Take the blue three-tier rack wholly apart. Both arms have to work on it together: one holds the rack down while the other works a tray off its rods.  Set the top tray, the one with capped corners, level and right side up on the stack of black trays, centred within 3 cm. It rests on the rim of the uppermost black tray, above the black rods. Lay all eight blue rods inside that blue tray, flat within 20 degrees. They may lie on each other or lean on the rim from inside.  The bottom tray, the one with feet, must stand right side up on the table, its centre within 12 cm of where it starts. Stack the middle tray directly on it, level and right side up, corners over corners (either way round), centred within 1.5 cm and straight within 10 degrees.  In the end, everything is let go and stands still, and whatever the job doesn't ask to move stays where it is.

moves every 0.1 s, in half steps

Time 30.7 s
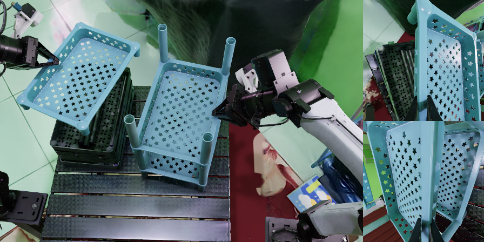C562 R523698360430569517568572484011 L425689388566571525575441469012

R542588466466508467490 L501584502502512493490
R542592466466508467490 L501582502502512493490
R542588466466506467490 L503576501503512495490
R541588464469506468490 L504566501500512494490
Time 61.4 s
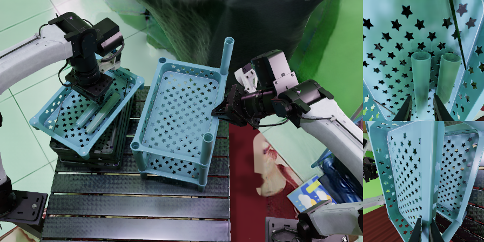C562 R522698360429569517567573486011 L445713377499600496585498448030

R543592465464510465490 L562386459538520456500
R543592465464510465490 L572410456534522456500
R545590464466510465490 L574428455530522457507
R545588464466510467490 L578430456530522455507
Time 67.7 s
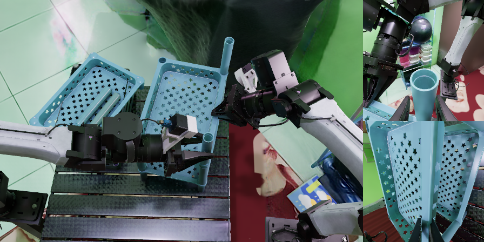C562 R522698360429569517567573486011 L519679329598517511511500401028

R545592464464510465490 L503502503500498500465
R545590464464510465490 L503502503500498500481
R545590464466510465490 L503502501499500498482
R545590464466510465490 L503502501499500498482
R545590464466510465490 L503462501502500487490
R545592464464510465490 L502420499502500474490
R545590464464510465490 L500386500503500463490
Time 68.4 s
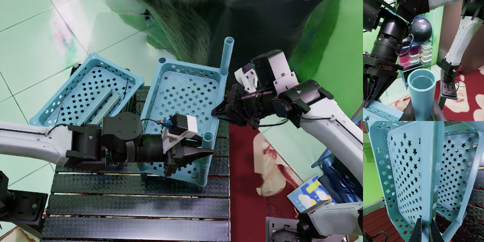C562 R522698360429569517567573486011 L519679329598517511511500401019

R545590464466510465490 L496352499506500454490
R545590464466510465490 L496354499506500454490
R545590464466510465490 L494336500506500448490
R545592464464510465490 L492336501506500448490
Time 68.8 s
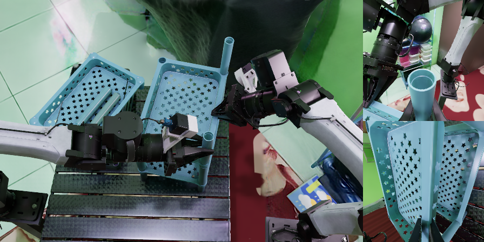C562 R522698360429569517567573486011 L519679329598517511511500401019

R545590464464510465490 L492338501506500448490
R545590464464510465490 L493338498506500448490
R545590464466510465490 L493338498506500448490
R545590464466510465490 L491338499506500448490
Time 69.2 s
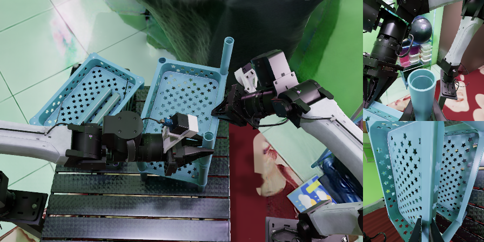C562 R522698360429569517567573486011 L519677329598515511511500401019

R545590464466510465490 L491340499506500448490
R545590464464510465490 L487352498505500450490
R545590464464510465490 L491446499503500478490
R545590464464510465490 L511530501501500504490
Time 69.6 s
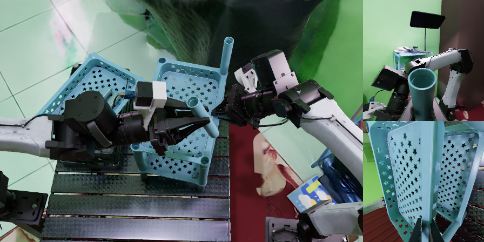C562 R522698360429569517567573486011 L514643329597480511511499401019

R545590464464510465490 L502588518491496530490
R545588464466510467490 L480610536482490548490
R545588464466510467490 L476612537480490550490
R545588464466510465490 L463624550477488558490
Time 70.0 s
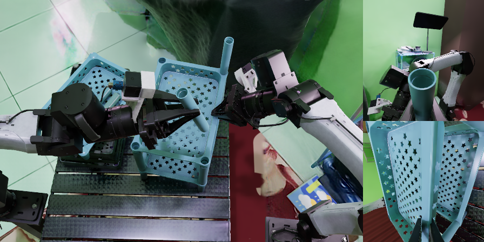C562 R522698360429569517567573486011 L509639331597482514513496401019

R543592465464510465490 L463648554473486565490
R545592464464510465490 L485660545475490565490
R545590464464510465490 L503654528480494557490
R545590464464510465490 L517644513486498547490
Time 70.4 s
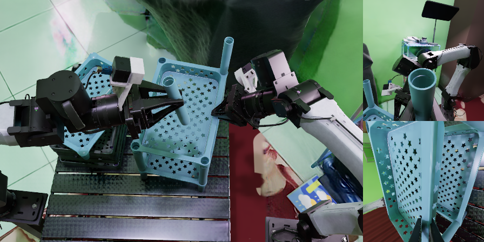C562 R522698360429569517567573486011 L503643336598494519518491402019

R545590464464510465490 L513636515487498544490
R545588464466510467490 L491638530480492550490
R545588463466510467490 L467646546473488561490
R545588464466510465490 L463638543473488559490
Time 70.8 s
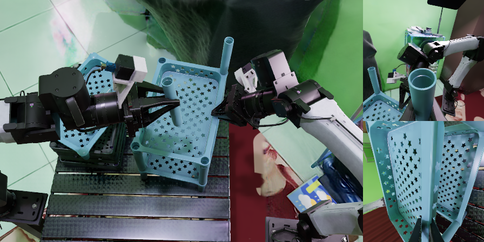C562 R522698360429569517567573486011 L500648341597506523523488403019

R545592464464510465490 L455636542471488560490
R545592464464510465490 L453640538468490563490
R545590464464510465490 L460638534470492558490
R545590464464510465490 L454644534467492561490
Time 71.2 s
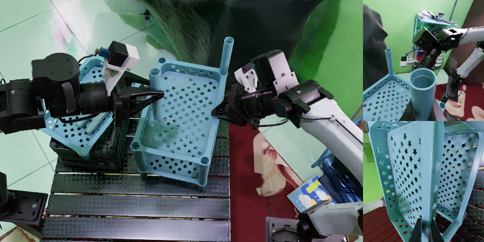C562 R522698360429569517567573486011 L492654347594522527531483406019

R545590464464510465490 L447650532466492563490
R545588464464510465490 L454638527468492558490
R545588464466510467490 L446638528466490559490
R545588464466510467490 L439640526463490560490
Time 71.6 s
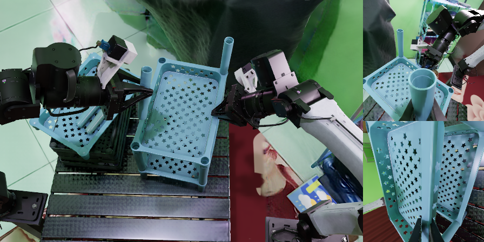C562 R522698360429569517567573486011 L485661353587539530539480410019

R545588464466510465490 L445634524466492557490
R543592465464510465490 L441638525462490558490
R545592464464510465490 L436646525461490561490
R545590464464510465490 L450638516465492555490
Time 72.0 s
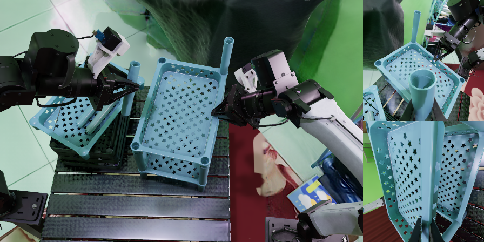C562 R522698360429569517567573486011 L477666359579553531548478415019

R545590464464510465490 L460630506468496550490
R545590464464510465490 L454630508465496553490
R545588463466510467490 L440634521459490557490
R545588464466510467490 L440630523463490556490
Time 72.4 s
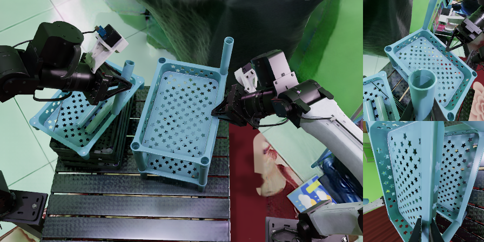C562 R522698360429569517567573486011 L473671363572562530553478418019

R545588464464510465490 L432638518460492559490
R545592464464510465490 L426638513457492562490
R545590464464510465490 L432626509459494555490
R545588463464510465490 L425630509458492558490
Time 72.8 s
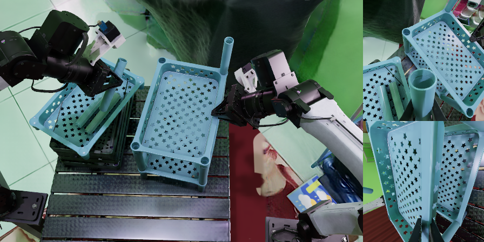C562 R522698360429569517567573486011 L465680370558577528563479425019

R545590464464510465490 L418632507454492561490
R545590464464510465490 L427620502457494556490
R545588464464510465490 L422622504455492556490
R545588463466510467490 L412624501452490560490
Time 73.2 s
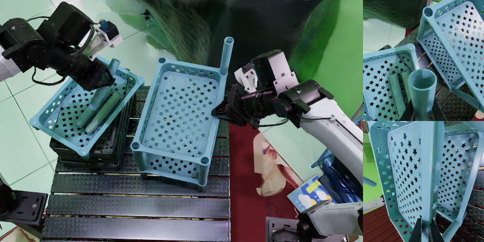C562 R522698360429569517567573486011 L458688376544587523570482431019

R545586463466510467490 L420612498456492554490
R545588463464510465490 L413614498453490557490
R545592464464510465490 L406614496452490560490
R545592464464510465490 L414604494454490554490
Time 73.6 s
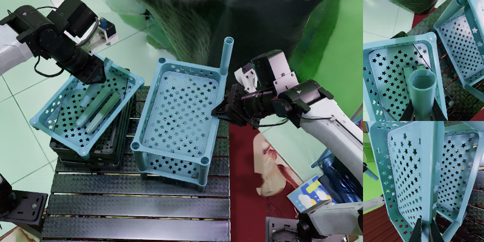C562 R522698360429569517567573486011 L451695382530594516577487437019

R545590464464510465490 L413612490453488555490
R545590464464510465490 L415612483451490556490
R545590464464510465490 L420604479452490553490
R545588463466510465490 L430604472455490548490
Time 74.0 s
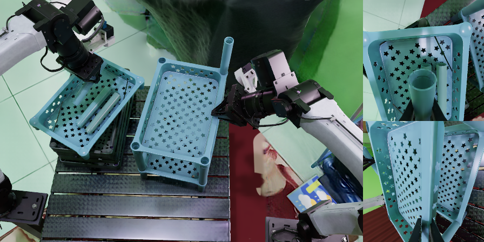C562 R522698360429569517567573486011 L445704387516598509582492443019

R545588463464510465490 L441596460457492543490
R545588464464510465490 L450590455460492540490
R545590464464510465490 L452588455462492537490
R545588463466510465490 L453586452461492536490
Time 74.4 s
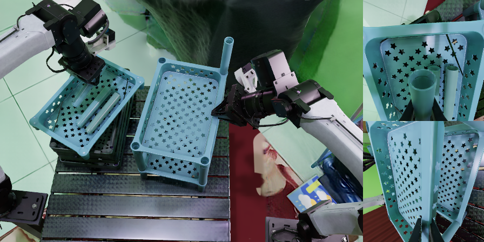C562 R522698360429569517567573486011 L444709388510599506583495445019

R545588463466510467490 L453584450461492536490
R545588464464510465490 L453584450461494536490
R545592464464510465490 L454586448461494536490
R545592464464510465490 L454586448461494536490
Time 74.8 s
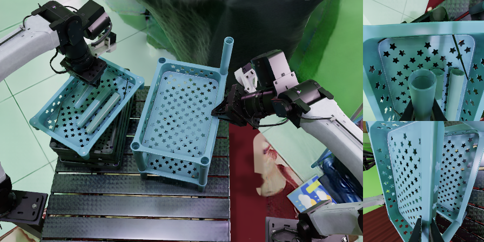C562 R522698360429569517567573486011 L443712389507600504584496446019

R545588464466510465490 L454580448462494533490
R545590464464510465490 L454572448464494532490
R545590464464510465490 L453566446464496531490
R545588464464510465490 L453564446464496531490
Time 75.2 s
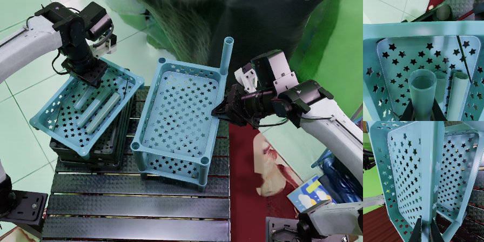C562 R522698360429569517567573486011 L443713389506600503585497447019

R545588463466510467490 L453564446464496531490
R545588463466510467490 L453564446464496531490
R545588464464510465490 L459556450469498527490
R545592464464510465490 L466532458475498521490
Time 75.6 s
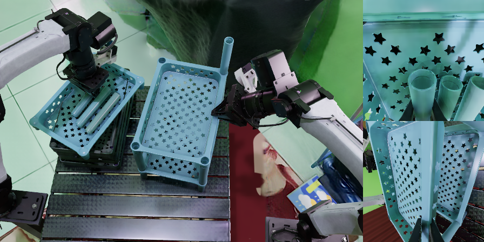C562 R522698360429569517567573486011 L440721386498600494586499449019

R545592464464510465490 L476508470485498513490
R545590463464510465490 L480500477490500509490
R545590464464510465490 L486500483492500507490
R545590464464510465490 L493500490
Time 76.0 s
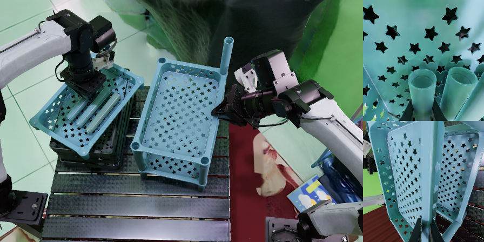C562 R522698360429569517567573486011 L438721383493599489586500449019

R545590463464510465490 L497500497
R545588463464510465490
R545588464466510465490
R545588464464510465490 L503500503
R545588464464510465490 L503500503
R545588464464510465490 L503500503
R545588463466510467490 L503500503
R545586463466510467490 L503500503
R545588463464510465490 L503500503
R545592464464510465490 L503500503
R545592464464510465490 L503500503
R545590464464510465490 L503500501
R545590464464510465490
R545590464464510465490
R545588463466510465490 L503498501502500499514
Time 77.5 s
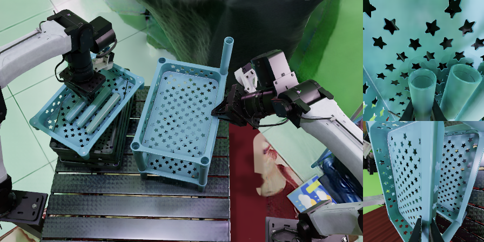C562 R522698360429569517567573486011 L437721382492599487586500449019

R545588464466510465490 L503496501502500499511
R545588464464510465490 L508452504516500491509
R545590464464510465490 L509406503528500483500
R545588464464510465490 L537382505537504471500
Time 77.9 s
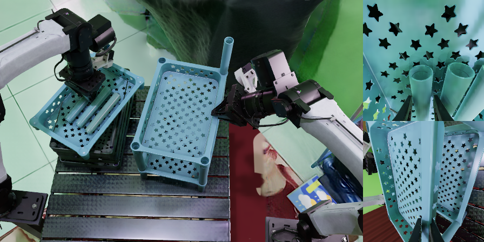C562 R522698360429569517567573486011 L438717383495600492586500449030

R545588463466510467490 L560368504544508461500
R545588463466510467490 L582382501544512459505
R545588464464510465490 L591404502540514460505
R545592464464510465490 L599414506537514459506
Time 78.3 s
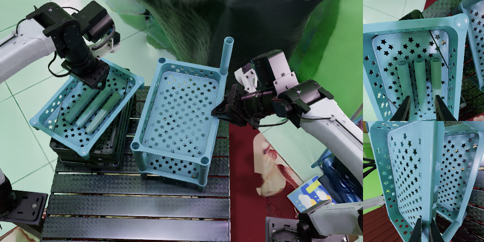C562 R522698360429569517567573486011 L450703383512599511581497442035

R545592464464510465490 L604410509538514456500
R545588463464510465490 L604398511542512453505
R545590464464510465490 L606388510543512451500
R545590464464510465490 L602390511543512451505
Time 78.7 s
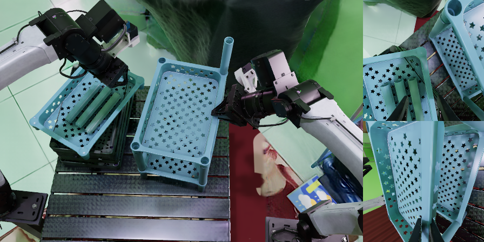C562 R522698360429569517567573486011 L465695383529593523575493434040

R545588463464510465490 L599396513541512451500
R545588463464510465490 L580408514535508457500
R545588464466510465490 L580412514535508457500
R545588464464510465490 L584414513537508457500
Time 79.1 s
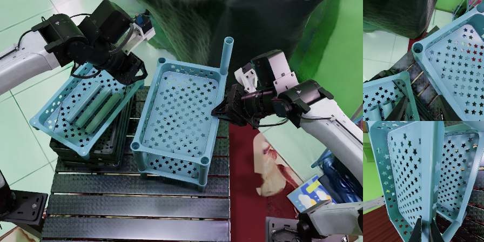C562 R522698360429569517567573486011 L478688384545583532569490428042

R545588464464510465490 L575420510534508462500
R545588463464510465490 L578424509536508461506
R545586463466510467490 L583426511537508459506
R545588463466510467490 L576432509534508462500
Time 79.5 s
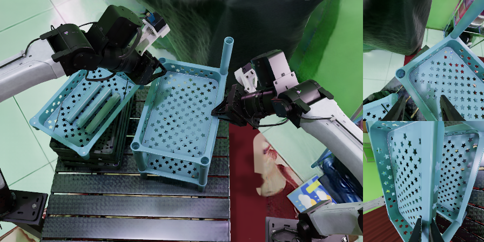C562 R522698360429569517567573486011 L490683384558572539564490424048

R545590464464510465490 L583430509535510459500
R545592464464510465490 L590428513537510459500
R545592464464510465490 L582438514535508464500
R545590464464510465490 L590446511535510464506
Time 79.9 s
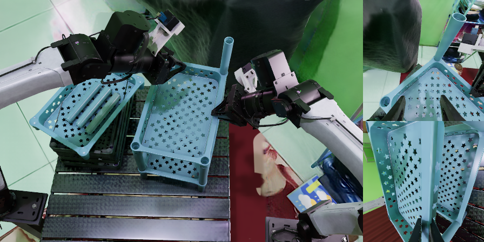C562 R522698360429569517567573486011 L502678384570557544558491419049

R545590464464510465490 L592450511535510464506
R545590464464510465490 L583452509533510464500
R545588463466510467490 L586450512533510464500
R545588463464510465490 L583448516532510462500
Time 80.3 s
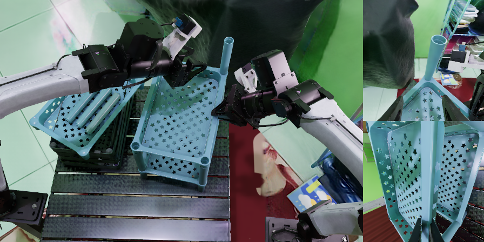C562 R522698360429569517567573486011 L512677385577545545553493416053

R545590464464510465490 L579446517532508462500
R545592464464510465490 L571444517529508466500
R545588463464510465490 L557438515528508468500
R545588463464510465490 L547430514524506469500
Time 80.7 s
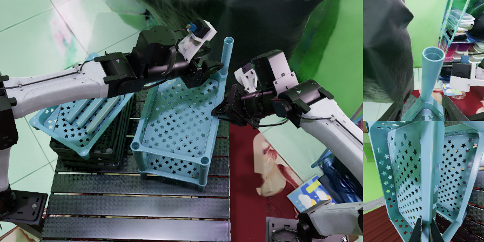C562 R522698360429569517567573486011 L523680389582534546550497414053

R545590464464510465490 L539430511522506472500
R545588464464510465490 L532434507519506475500
R545588463464510465490 L527440506518506477500
R545588463464510465490 L525446505516506478500
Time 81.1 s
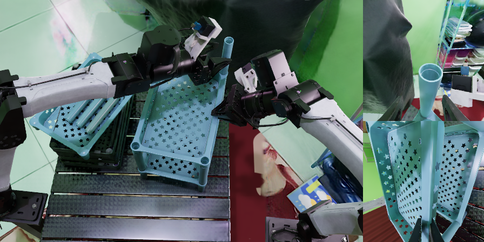C562 R522698360429569517567573486011 L527678391584527547549498413053

R545588463466510467490 L525448505514504479500
R545588464466510465490 L525450507515504481500
R545590464464510465490 L520450504513504481500
R545592464464510465490 L513448502512504484500
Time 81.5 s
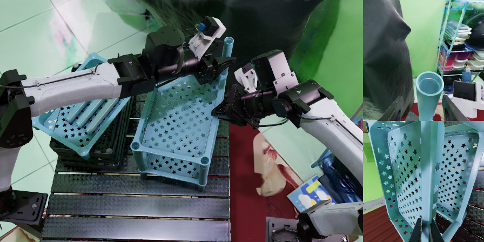C562 R522698360429569517567573486011 L530679392585524547548499412053

R545590463464510465490 L508450498510504484500
R545588463464510465490 L506448498510504484500
R545590464464510465490 L506450498510504486500
R545588463464510465490 L506452498510502486500
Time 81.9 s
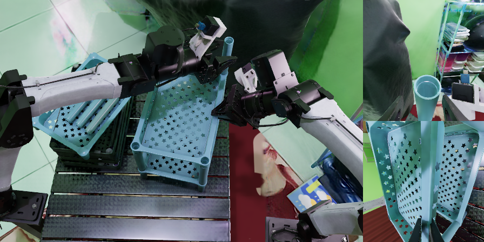C562 R522698360429569517567573486011 L531677392586522546547499412053

R545588464464510465490 L503456497508502487500
R545588463464510465490 L501468497505502490500
R545588463464510465490 L500480500503500495500
R545588463466510467490 L497488499
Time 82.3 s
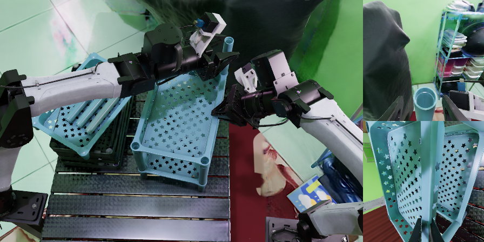C562 R522698360429569517567573486011 L531673392587516546547499412053

R545588464466510465490 L497492499
R545590464464510465490 L496496499
R545592464464510465490 L497496499
R545590464464510465490 L498496501
R545588463464510465490 L497496499
R545590464464510465490 L497496499
R545588464466510465490 L497496499
R545588463466510465490 L497498499
R545588463464510465490
R545590464464510465490 L497496499
R545590464464510465490
R545588463466510465490 L497496499
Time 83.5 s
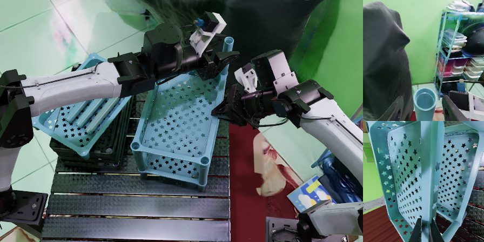C562 R522698360429569517567573486011 L531673392587517546547499412053

R545588463466510465490 L497494499
R545588464464510465490 L497494499
R545590464464510465490 L497494499
R545590464464510465490 L497494499
R545588463466510465490 L499494498
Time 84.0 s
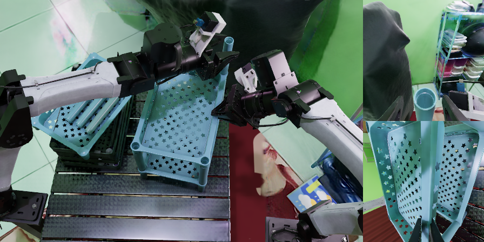C562 R522698360429569517567573486011 L531673392587517546547499412053

R545588463464510465490
R545588464464510465490
R545590464464510465490
R545588463464510465490
R545588463466510467490 L503502501500500500460
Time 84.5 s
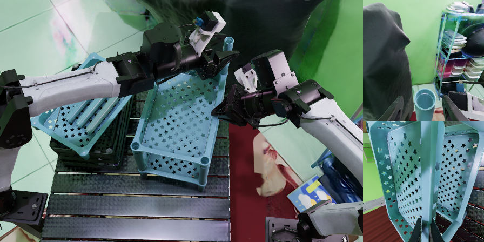C562 R522698360429569517567573486011 L531672391587516546547499412044

R545588464466510465490 L503502501500500500460
R545590464464510465490 L503502501500500500466
R545592464464510465490 L503504501500500500480
R545590463464510465490 L503502501500500500481
